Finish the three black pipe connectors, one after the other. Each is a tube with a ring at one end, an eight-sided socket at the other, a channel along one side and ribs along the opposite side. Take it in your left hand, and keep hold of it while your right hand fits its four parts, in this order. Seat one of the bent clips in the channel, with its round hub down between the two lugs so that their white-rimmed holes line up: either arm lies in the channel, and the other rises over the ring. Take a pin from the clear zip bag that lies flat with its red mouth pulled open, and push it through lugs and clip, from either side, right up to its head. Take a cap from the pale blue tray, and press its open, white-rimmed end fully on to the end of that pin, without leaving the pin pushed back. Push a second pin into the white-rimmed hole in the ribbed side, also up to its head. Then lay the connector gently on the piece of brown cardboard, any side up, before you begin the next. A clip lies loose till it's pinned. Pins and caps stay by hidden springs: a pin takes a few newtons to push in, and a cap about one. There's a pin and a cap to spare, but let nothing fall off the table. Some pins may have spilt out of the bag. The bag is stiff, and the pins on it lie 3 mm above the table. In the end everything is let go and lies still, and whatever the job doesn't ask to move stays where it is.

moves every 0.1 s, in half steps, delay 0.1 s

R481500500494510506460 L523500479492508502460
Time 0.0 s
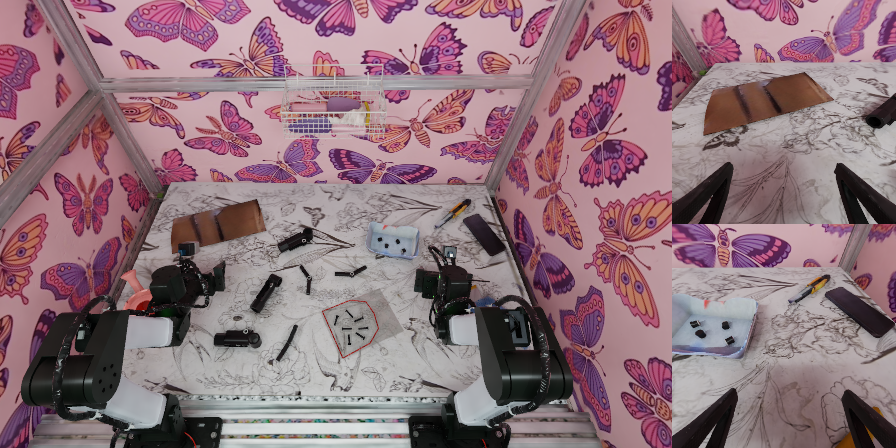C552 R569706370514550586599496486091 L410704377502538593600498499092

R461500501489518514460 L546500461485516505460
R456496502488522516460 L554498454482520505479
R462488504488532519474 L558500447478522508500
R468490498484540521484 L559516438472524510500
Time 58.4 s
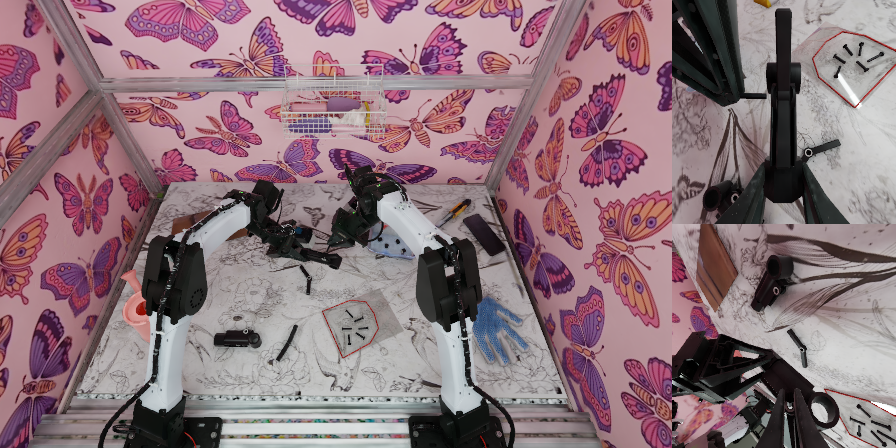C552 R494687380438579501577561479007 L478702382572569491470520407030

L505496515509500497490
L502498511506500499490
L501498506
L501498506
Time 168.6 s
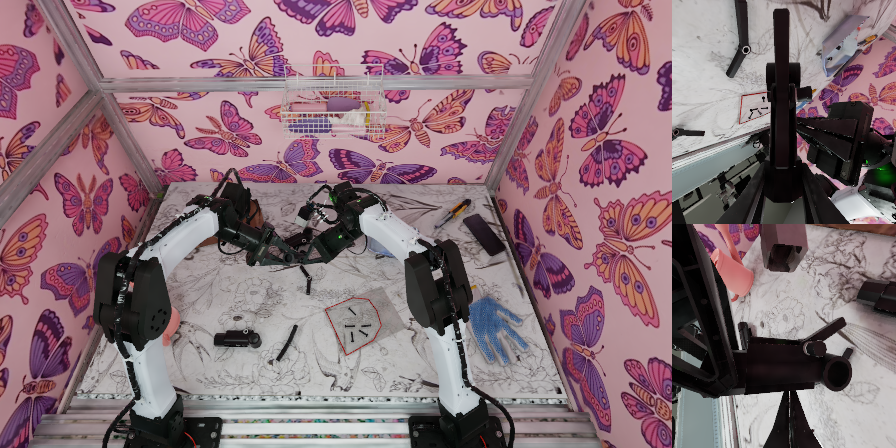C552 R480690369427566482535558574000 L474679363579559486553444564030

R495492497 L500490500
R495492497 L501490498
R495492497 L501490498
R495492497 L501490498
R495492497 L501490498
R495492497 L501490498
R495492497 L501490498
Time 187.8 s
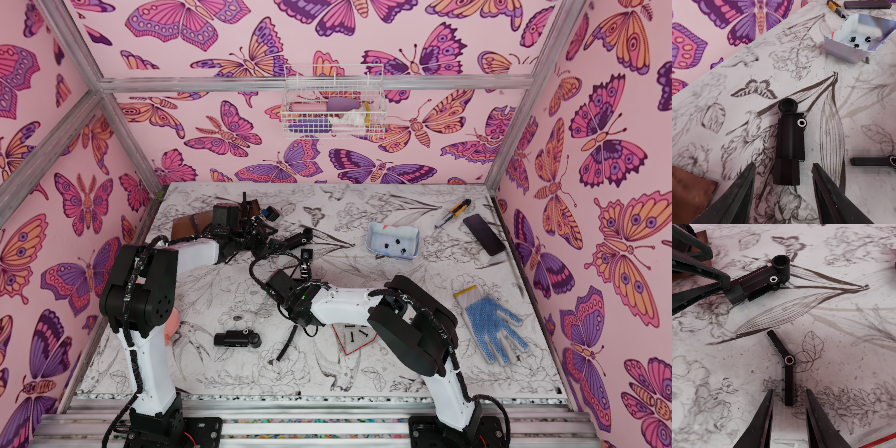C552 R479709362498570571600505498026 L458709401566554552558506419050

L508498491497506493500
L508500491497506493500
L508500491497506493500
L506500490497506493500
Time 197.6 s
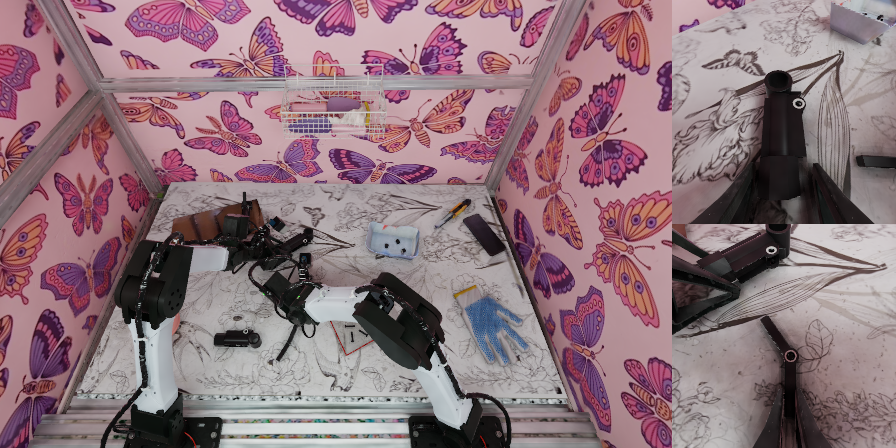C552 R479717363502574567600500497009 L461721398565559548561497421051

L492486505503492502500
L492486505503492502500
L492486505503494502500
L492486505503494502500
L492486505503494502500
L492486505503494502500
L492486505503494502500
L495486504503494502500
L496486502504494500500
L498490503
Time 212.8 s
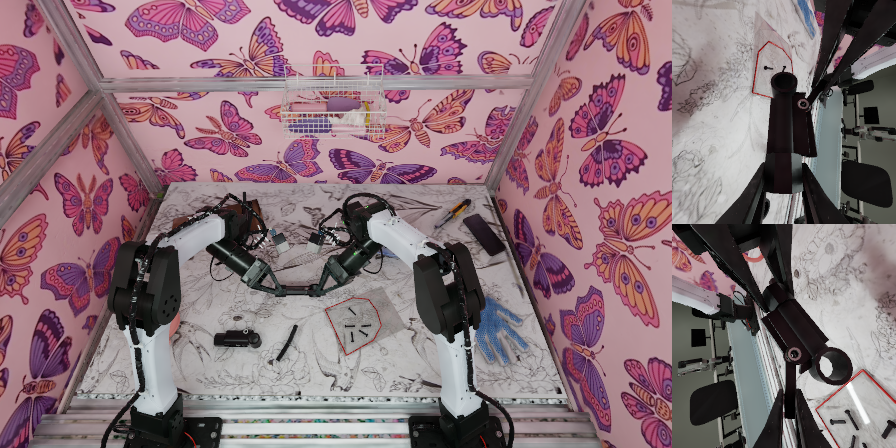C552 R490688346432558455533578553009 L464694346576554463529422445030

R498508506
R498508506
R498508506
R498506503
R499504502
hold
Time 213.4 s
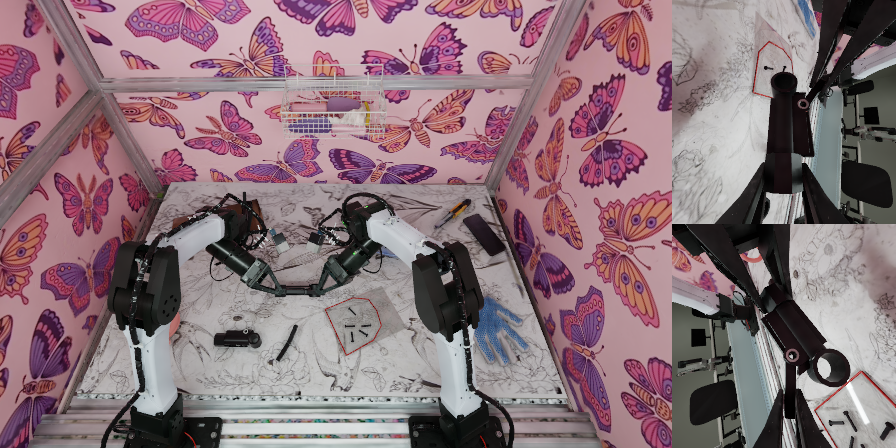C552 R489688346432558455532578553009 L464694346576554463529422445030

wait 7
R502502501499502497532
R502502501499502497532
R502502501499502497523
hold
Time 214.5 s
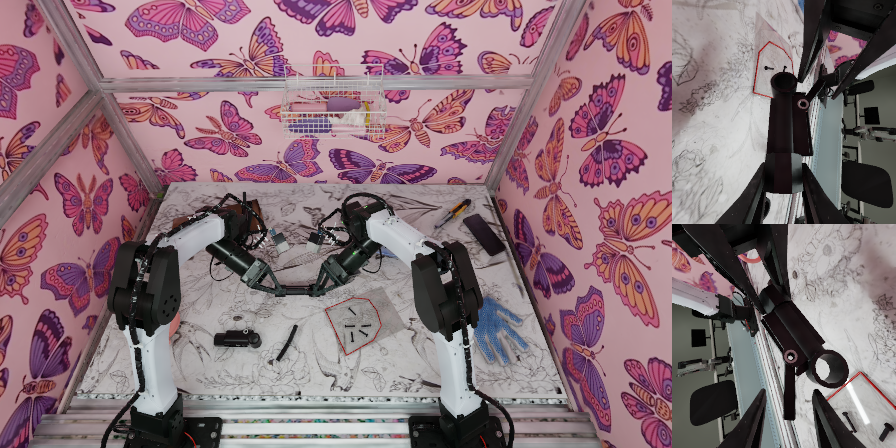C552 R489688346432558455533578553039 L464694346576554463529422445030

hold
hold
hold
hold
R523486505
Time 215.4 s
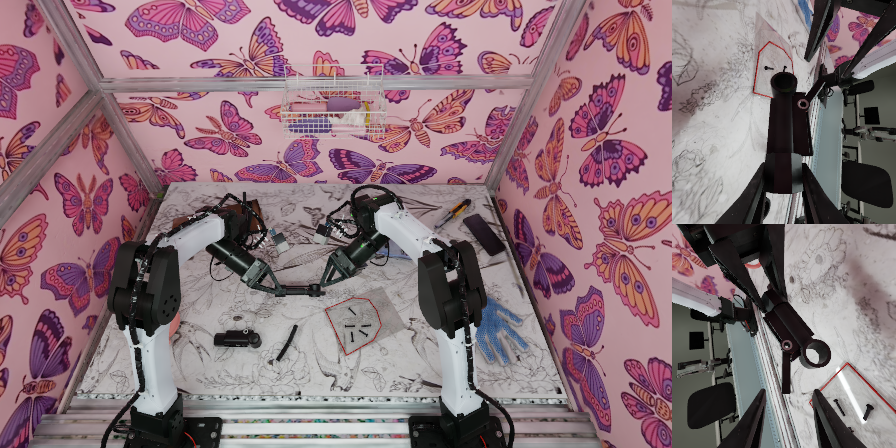C552 R493685350431559458533578554040 L464694346576554463529422445030

R543520463523470479479
R529532455527466477488 L474496512500494500490
R525530454531466477500 L446494525498488499490
R520518465532470483500 L437492531498486499490
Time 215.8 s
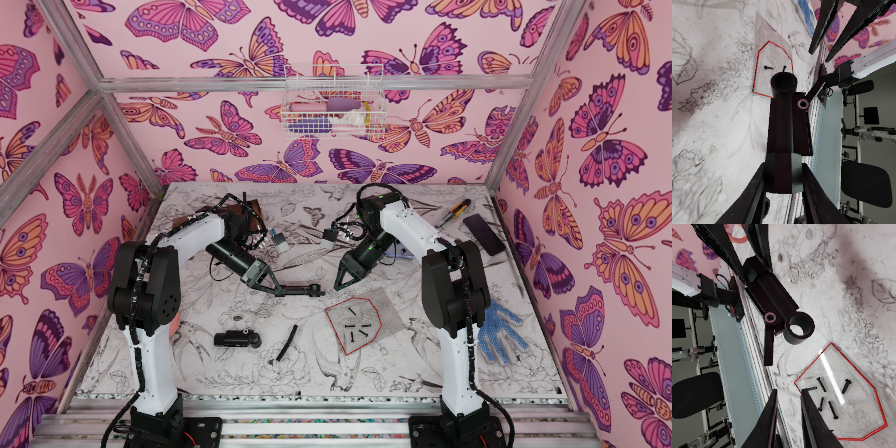C552 R501689348442568456534570563019 L463694346576554464530422446030

R519516474537472483500 L424482530500480500490
R518520479537472483500 L423474517500480500490
R517520480534474484500 L432470506498482499490
R517522480534474484500 L429454495500480500490
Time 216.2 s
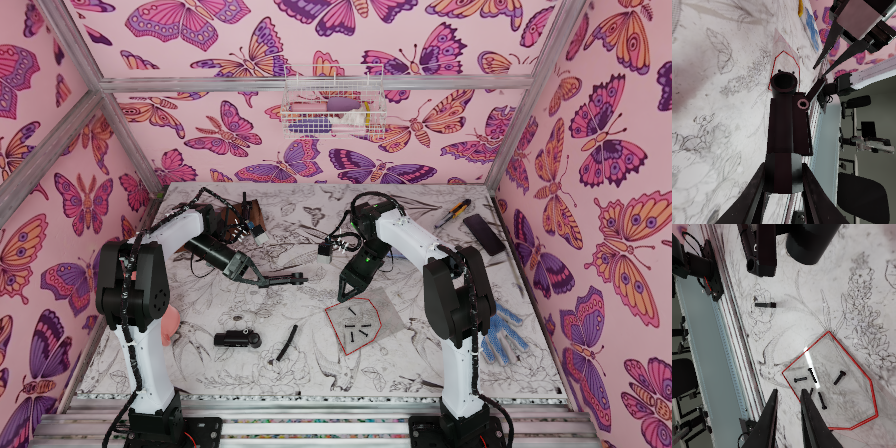C552 R503693344454579459531557576019 L452692351580553472535420451030

R518522483537472483500 L429440488502480501490
R518518483533474486500 L438436482502480501490
R517520485537472483500 L460454481502488501490
R518524483541470481500 L481476481
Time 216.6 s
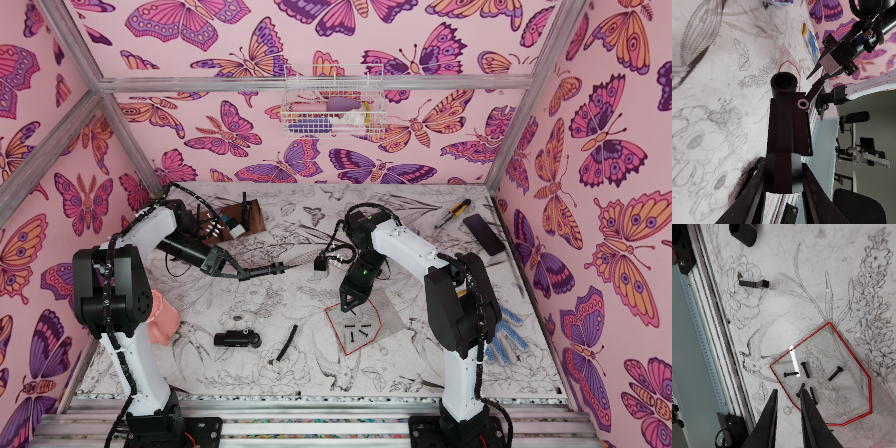C552 R505697341466587465526544586019 L442685352583553482541420456030

R517526480546466477500 L494492484
R515522484548464476500 L495496485
R513518491548464476500 L497496486
R512514496548464476500 L497496486
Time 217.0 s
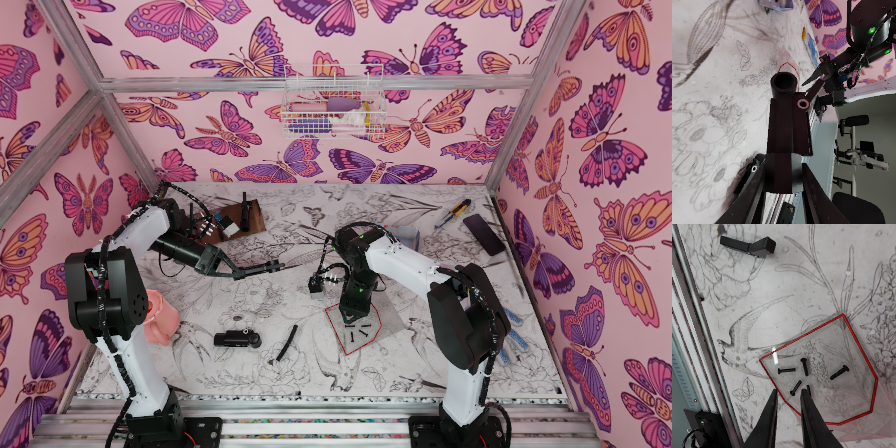C552 R507702336481595477515526595019 L441683352584552483541420457030

R506516502548466476500 L497496486
R501518506546468477500 L496494488
R501512510536478485500 L496494488
R501508517525486490500 L496494488
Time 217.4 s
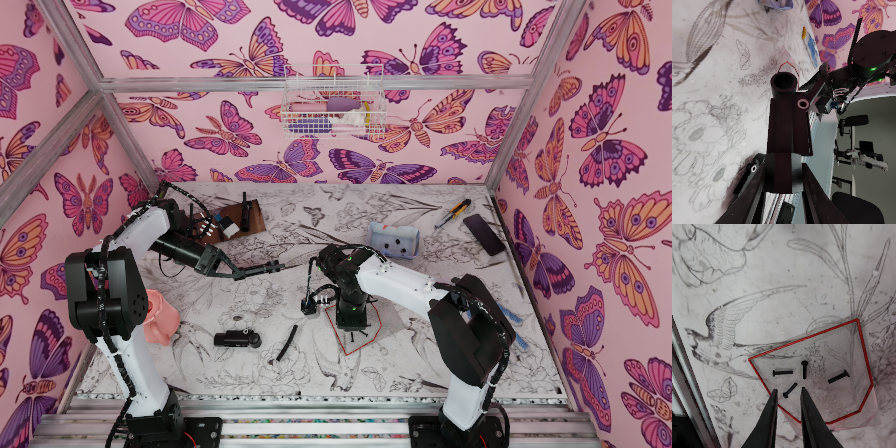C552 R506705334494599492501508600019 L441684352584552483541420457030

R501506520517494496500 L496494488
R498506518513496499500 L496494488
R497510512508496498500 L496494488
R496514509507496497500 L498494489
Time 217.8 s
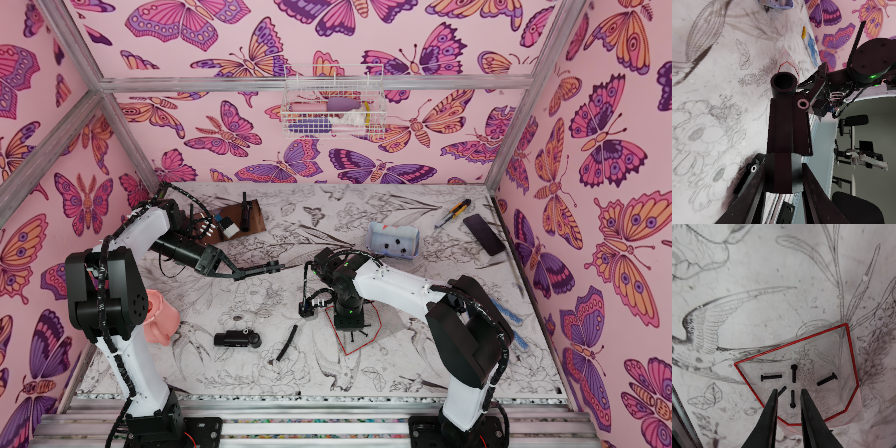C552 R506706337497600501497499600019 L441684352584552483541420457030

R496520507502494497500 L498494492
R497518505502494497500 L497494493
R498510503502496497500 L497498493
L499498494
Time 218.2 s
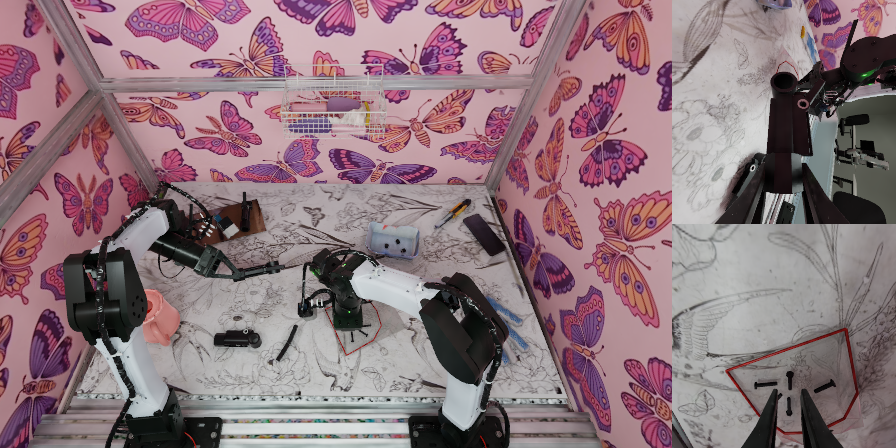C552 R505709338497600501497499600019 L441683351584552483541420456030

L499498494
L499498494
L498498496
L498498496
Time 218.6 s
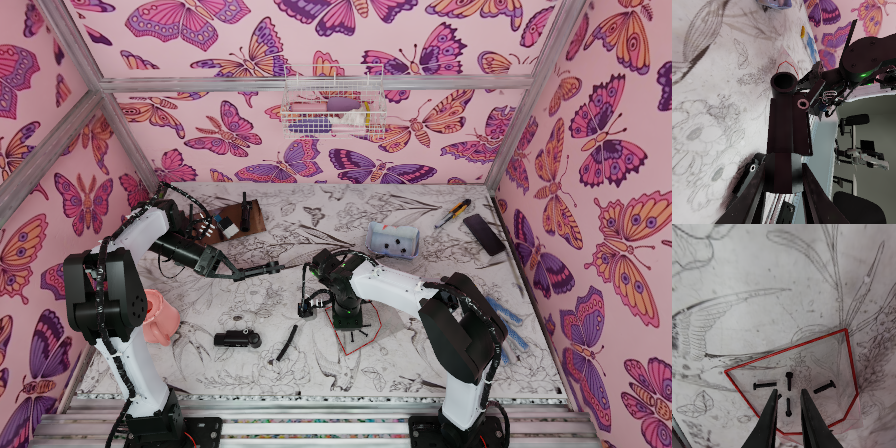C552 R505709338498600502497498600019 L441683351584552483541420456030

L498498496
L498498496
L498498496
L499498494
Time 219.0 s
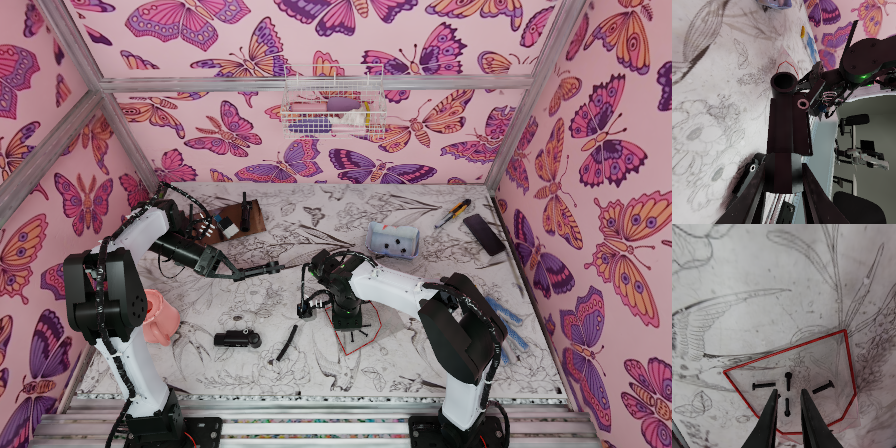C552 R505709338498600503496497600019 L441683351584552483541420456030

L499498494
L498498496
L498498496
L499500494
L499500494
R500510500498500499500 L499500494
R500518500495500497500 L499500494
R499524502493500496500 L499500494
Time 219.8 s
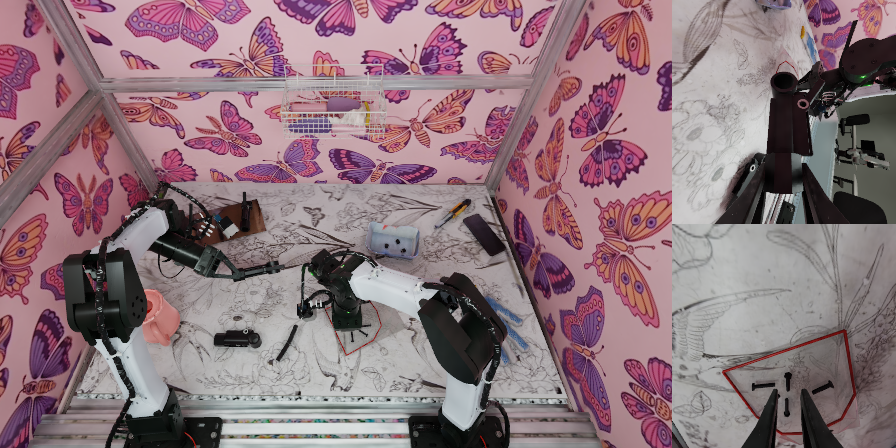C552 R505709338498600503495497600019 L441683351584552483541420456030

R499524502493500496500 L499500494
R498518503 L499500494
R498514503497500498500 L498500496
R498514503
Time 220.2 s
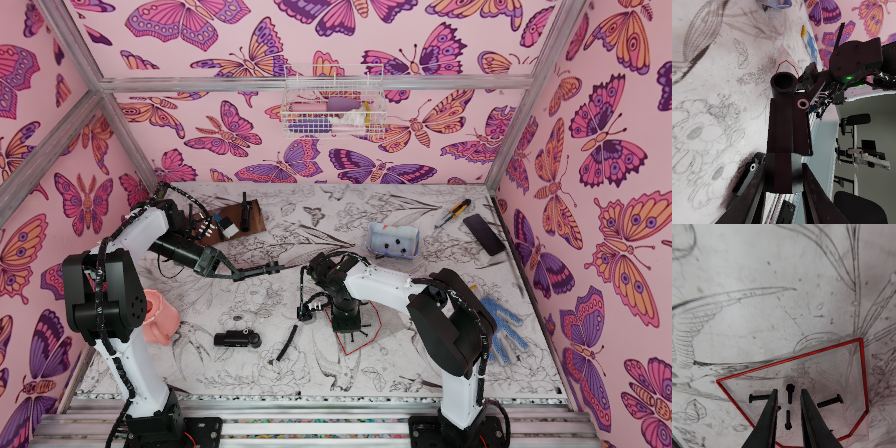C552 R505713338502600500495501600019 L440683351583553483541421455030

R499514502497500498500
R499508502
hold
hold
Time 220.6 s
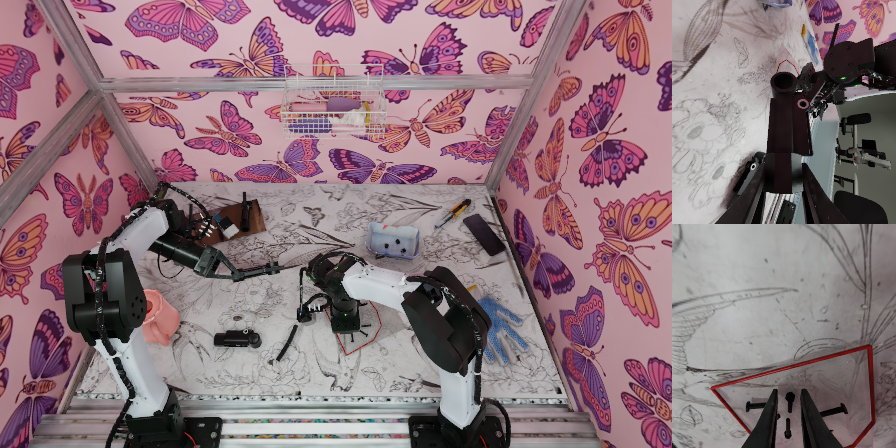C552 R505715338503600498495502600019 L440683350583553483541421455030

hold
hold
hold
hold
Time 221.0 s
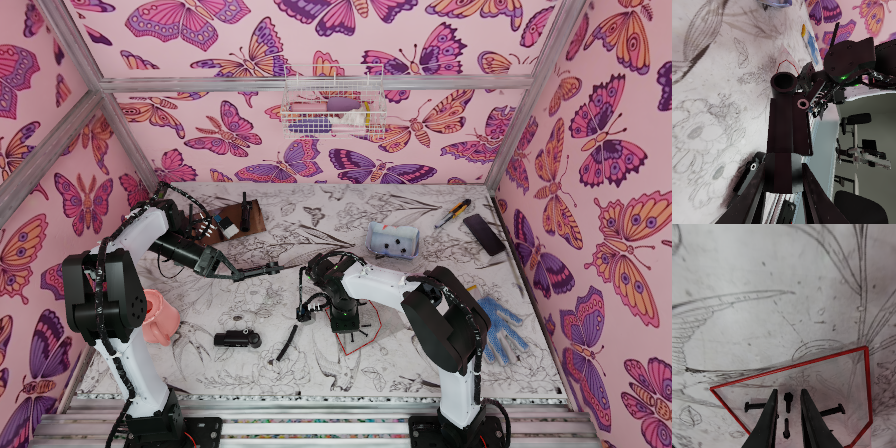C552 R504715339503600499495502600019 L440683350583553483541421455030

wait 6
R502504497
R502506497497500498500 L502498497
R502506497 L502498497
R502506497 L502498497
R502502497
R503502495 L502498497
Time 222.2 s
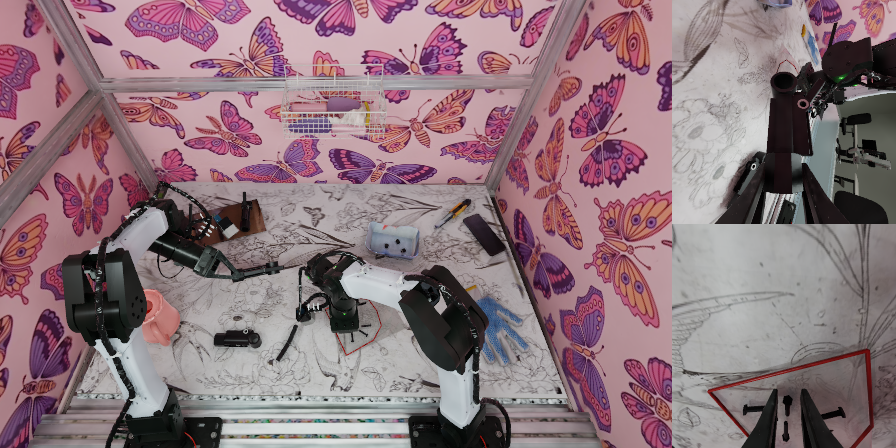C552 R504716339503600498495502600019 L440683351583553483542421455030

R503502495
R503502495
R503502495
R503502495
R503502495
R502502497
R503502495
R502502497
R503502495
R502502497498500499482
R502502497498500499482
R502502497498500499495
R502502497498502499495
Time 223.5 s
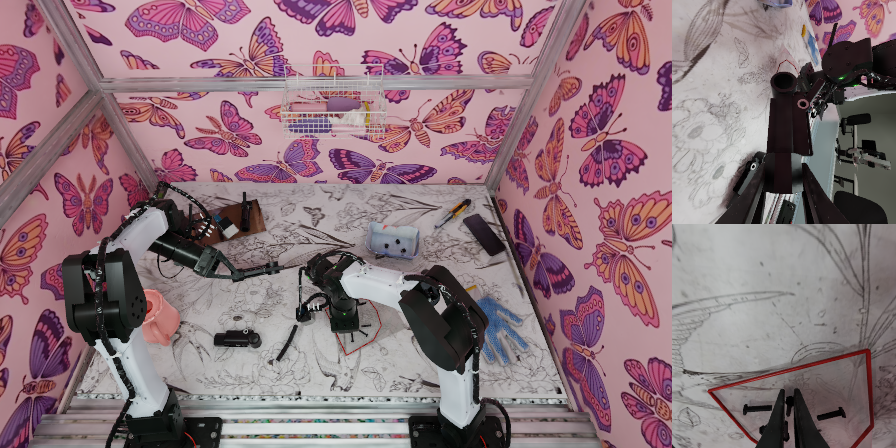C552 R504716339503600498495502600007 L440683351583553483542421455030

R502502497498502499495
R502502497
R502502497
R502502497
R504502498
R502502497
R502502497
R502502497
R502502497
R502502497
R502502497
R504502498
R504502498
R502502497
R502472497
R502442497
R500424500
R487408509503512509495
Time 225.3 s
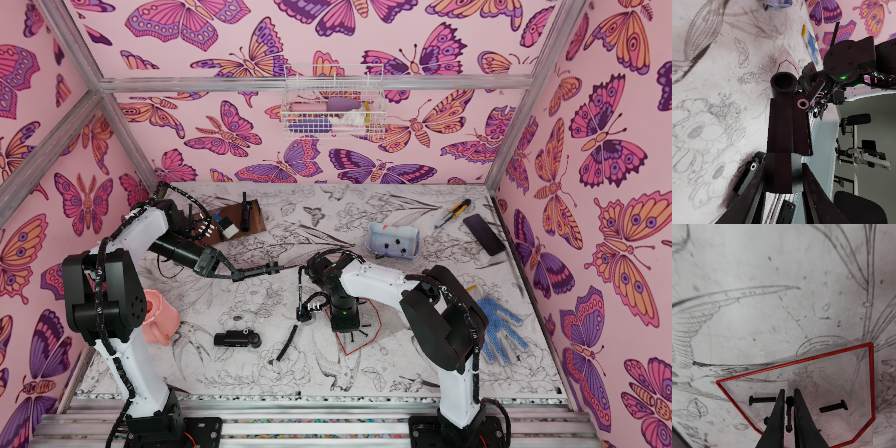C552 R505713338505600496495505600007 L440683351583553483542421455030

R481398511505522515495
R481410511505522515495
R473418516504532519495
R469430518505540522495
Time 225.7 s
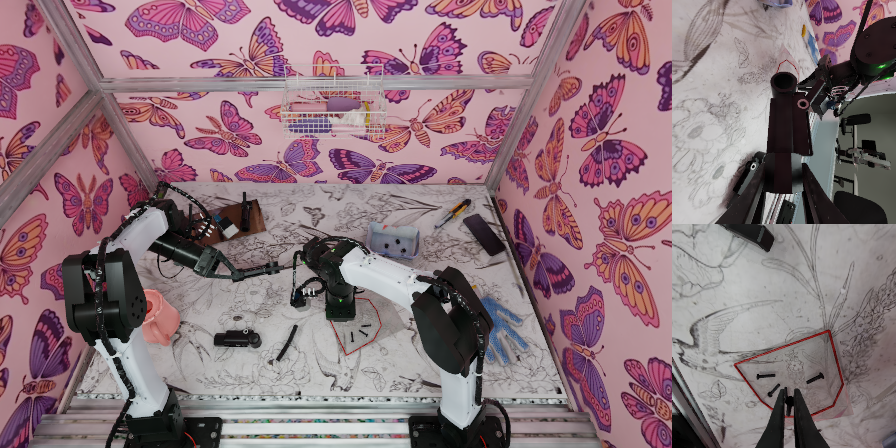C552 R502703340501600496501504600007 L440683351583553483542421455030

R462430523504548527495 L503520495498504499490
R454428527507552530495 L509542494498510499490
R449424531508554531495 L515562488498514499490
R448424533507556533495 L522578484500518500490
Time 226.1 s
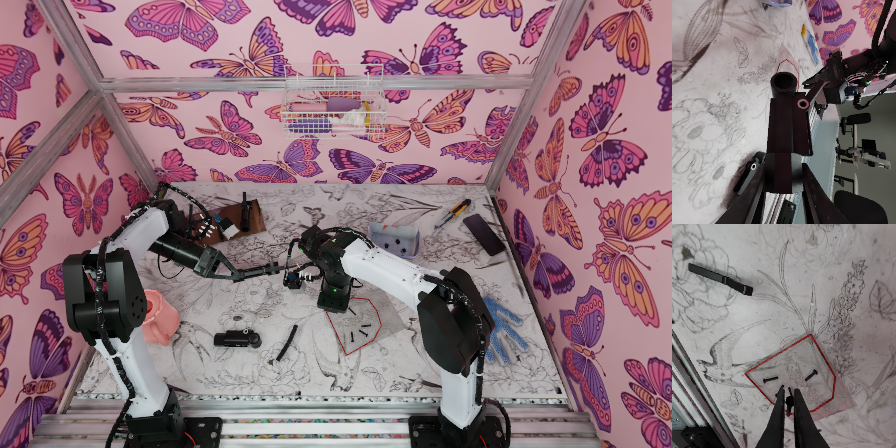C552 R497696342491600497523505597007 L441684350583553482541420456030

R447422535509556534495 L534576477503520502490
R446422536509556534495 L539570480511522502490
R445420541511556535495 L541562488521522501490
R442418546512556536495 L540560500529520502490
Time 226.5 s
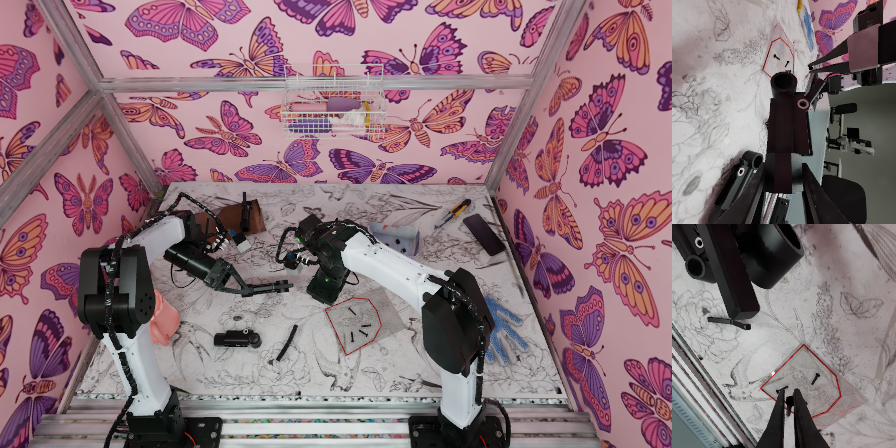C552 R491689345481598500547509588007 L446690342582549469536415461030

R440420549514556537495 L526550522535514501490
R439422551514556537495 L516538541539508502490
R436428552514556537495 L505528555542504501490
R434430555514556537495 L503522562543502499490
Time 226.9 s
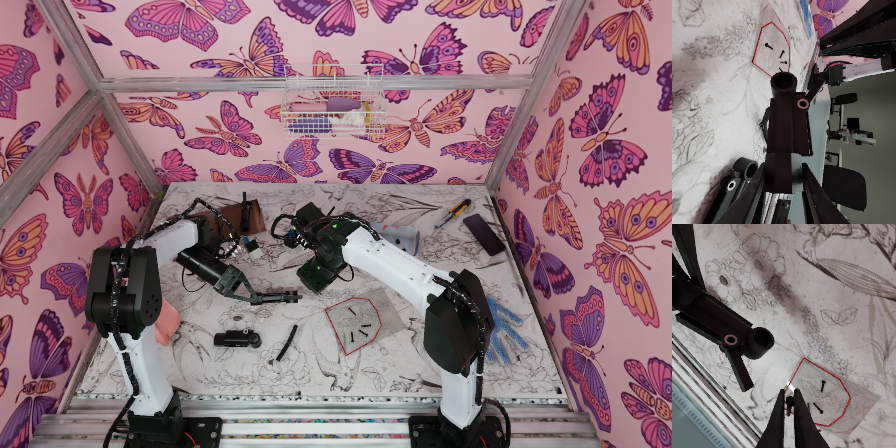C552 R486684349472596507566513574007 L450692339579549464533416458030

R433444564514556537495 L500522559542502501490
R434458574515556536495 L500526552538502500490
R448472562513542528495 L500528545535502501490
R451482559517536525495 L500528545532502502490
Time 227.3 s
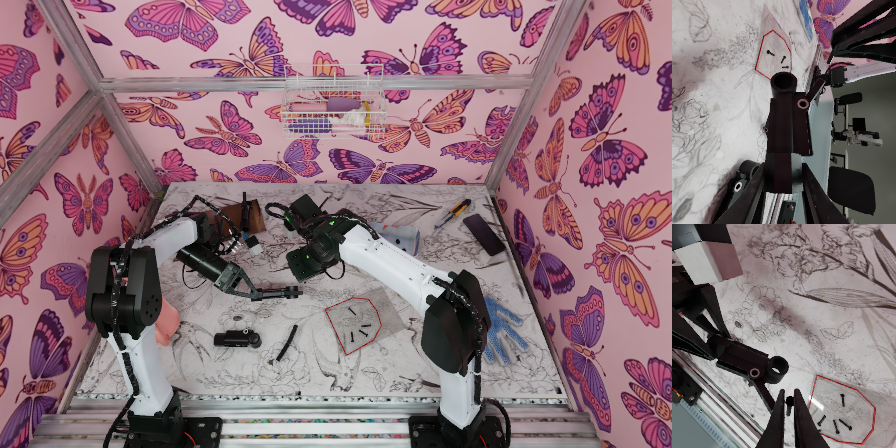C552 R478679354462591517581524553007 L451691342579550466533417454030

R451482554520530525495 L500528545532502502490
R451484554523528527495 L500528545532502502490
R459492545521522523495 L499530542532502502490
R466498535520516520495 L500530540532502502490
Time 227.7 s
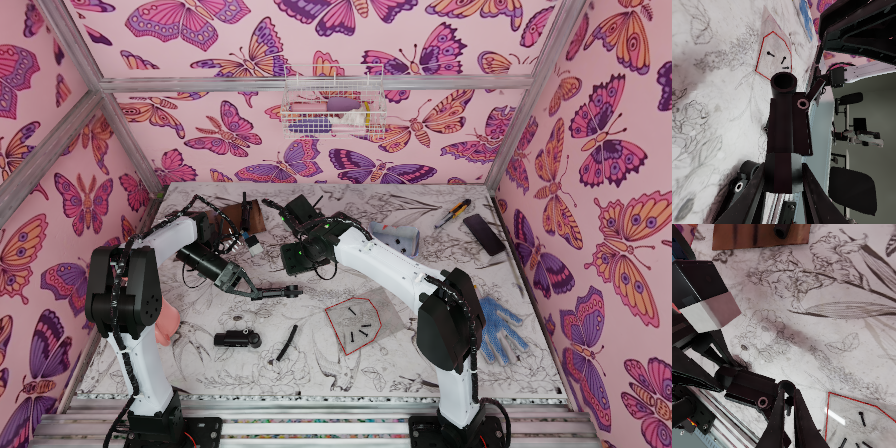C552 R473680359458587525586529543007 L451691342579551467533418453030

R467494529523512520495 L498528539531502501490
R467490522526510519495 L500528538528502501490
R468480520526508519495 L500526538528502501490
R469466523529506521495 L500526538528502501490
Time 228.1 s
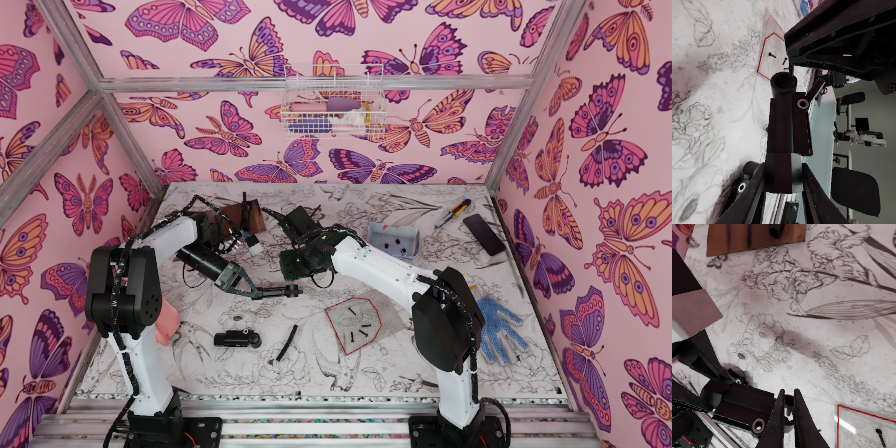C552 R471686359457586527587531539007 L451691343579551467533419452030

R469456525530506524495 L500526538528502501490
R475450524528506523495 L500526538528502501490
R476444523526506522495 L500526538528502501490
R479436522526506519495 L499526535526500500490
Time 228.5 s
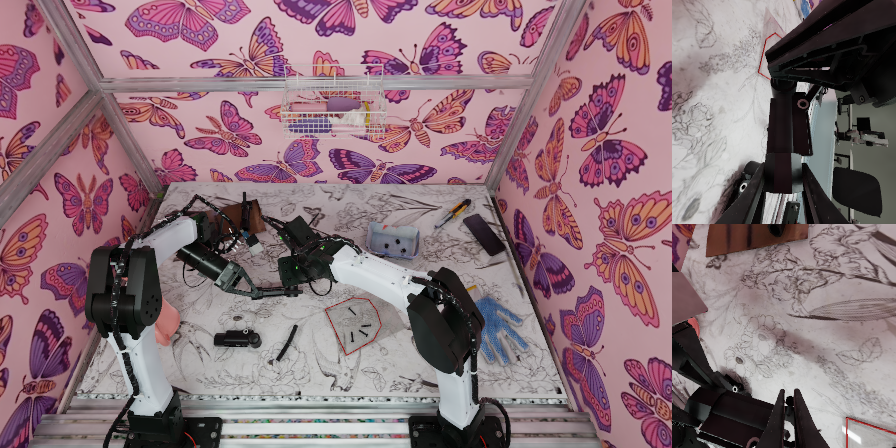C552 R469690359455584530586532539007 L450692343579552468533419451030

R482436521524504518495 L501522532523500501490
R485440519524504515495 L501518524519500500490
R486442517521504516495 L501516520516500498490
R486442517519504515495 L501514520513500499490
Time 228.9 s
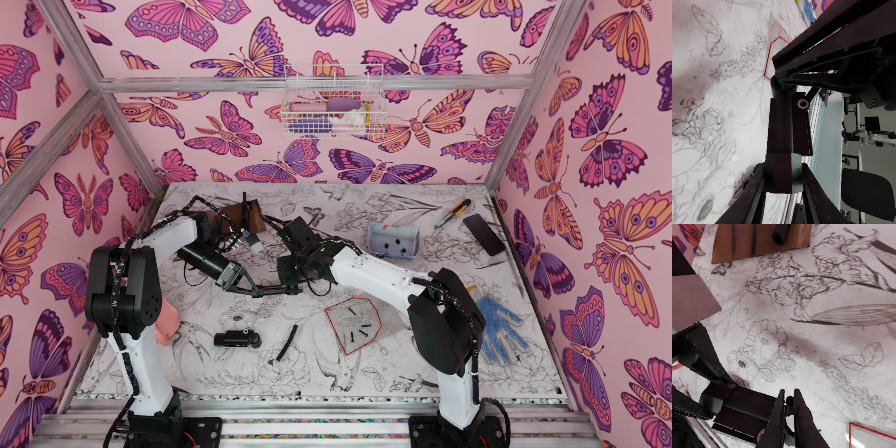C552 R468690359453582532586533540007 L450693345579554470533422447030

R486442517519504515495 L501514517513500499490
R486442517519504515495 L501514517513500499490
R486442517520504513495 L501514517513500499490
R486442517519504515495 L503514518513500499490
R486442517519504515495 L503514518513500499490
R485442516519504515495 L501512517513500499490
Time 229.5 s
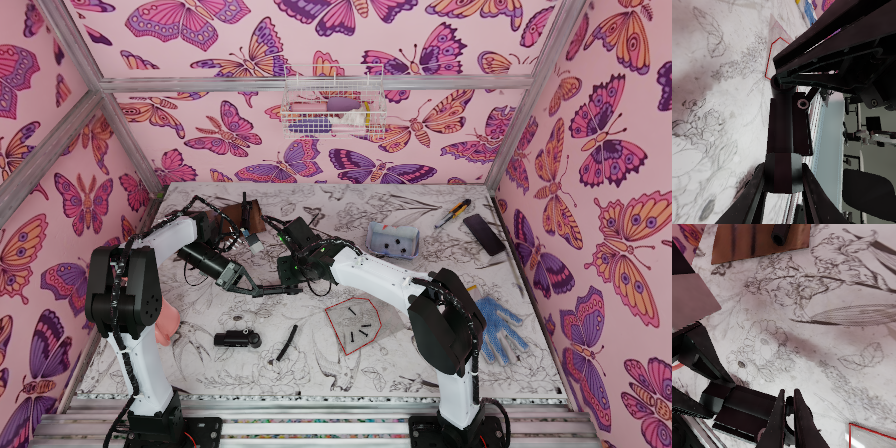C552 R468690359453582533586533540007 L450693345579554470533422446030

R485442516519504515495 L502512516510500499490
R485442516519504515495 L500512514510500499490
R485442516519502515495 L500512514510500499490
R485442516519502515495 L500512514510500499490
R485442516519502515495 L500512514510500499490
R485442516519502515495 L502512516510500499490
R485442516519502515495 L501512513510500499490
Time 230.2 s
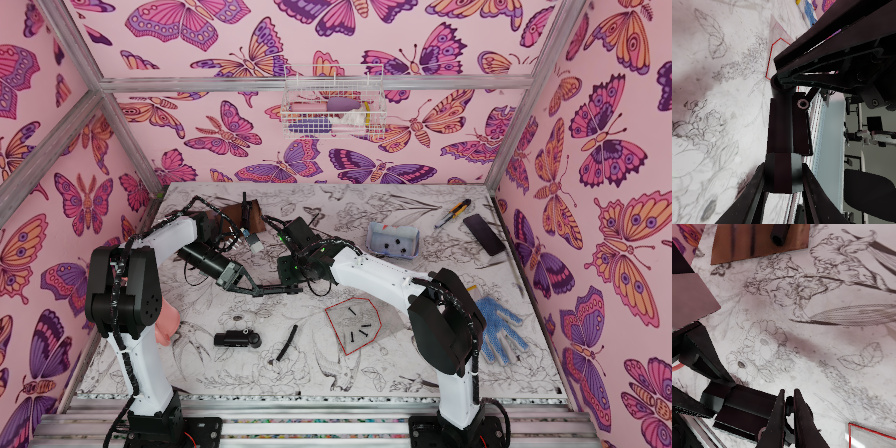C552 R469689360453582533586533539007 L450694346579554471533423446030

R484446514517502514495 L501510513510500499490
R482454513516502512495 L501510510507500500490
R485470509511500509495 L502508508506500499490
R493490507506502506495 L500508507
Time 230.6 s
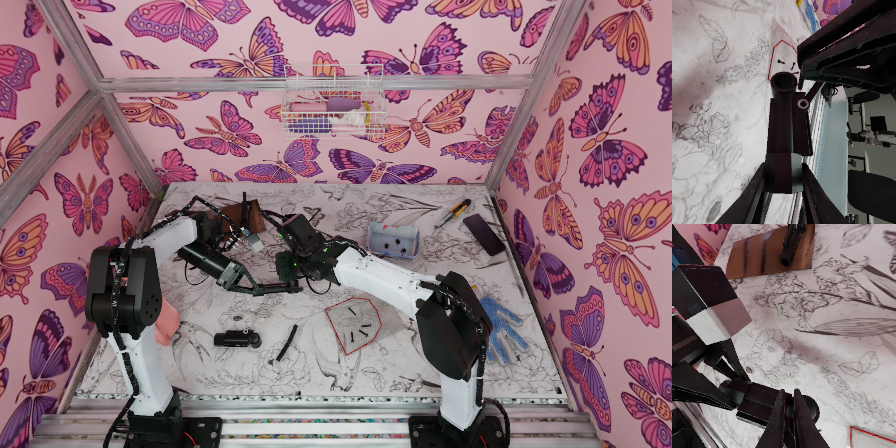C552 R467683361450577539584534541007 L450694347579555472533424444030

R497500508 L500508507
R500500507 L500508507
R501502506 L501506506
R501502506 L501506506
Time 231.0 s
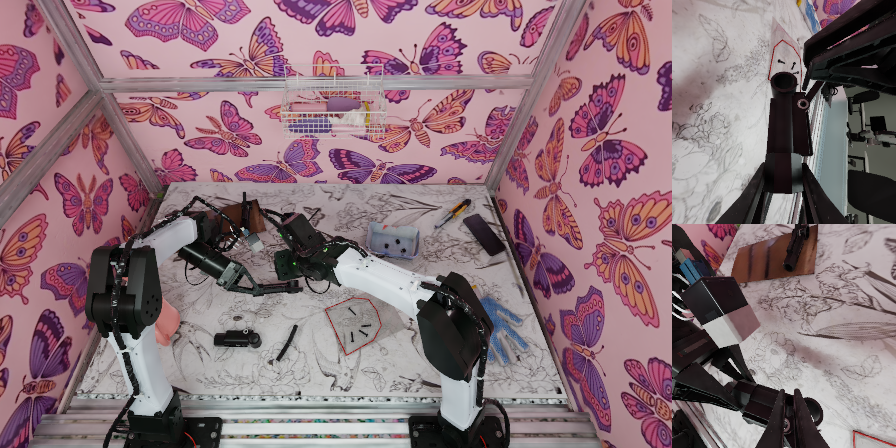C552 R466682361448576539584535542007 L450694347579555472533424444030

R501502506 L501506506
R501502506 L501506506
R501502506 L501504506
R501502506 L501504506
R501502506 L502504504
R501502506 L502504504
R502502504 L500504504
R502502504 L500504504
